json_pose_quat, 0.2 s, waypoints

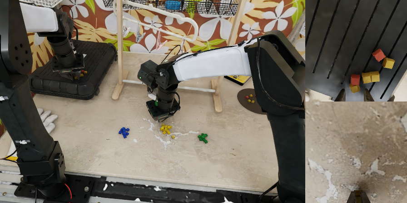R 266 34 18, 10 7 -99, 49 -87 -1, 7. L 372 377 100, 22 8 -97, 34 -94 1, 24. Camera -162 38 539, 70 4 -71, 9 -100 3
{"right": {"position": [0.266, 0.034, 0.018], "rotation": [0.023, -0.965, -0.255, -0.058], "gripper": 0.007}, "left": {"position": [0.372, 0.377, 0.100], "rotation": [0.018, -0.978, -0.173, -0.117], "gripper": 0.024}}

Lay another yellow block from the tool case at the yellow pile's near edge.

{"right": {"rotation": [0.023, -0.965, -0.252, -0.062], "gripper": 0.014}, "left": {"rotation": [0.018, -0.978, -0.172, -0.115], "gripper": 0.002}}
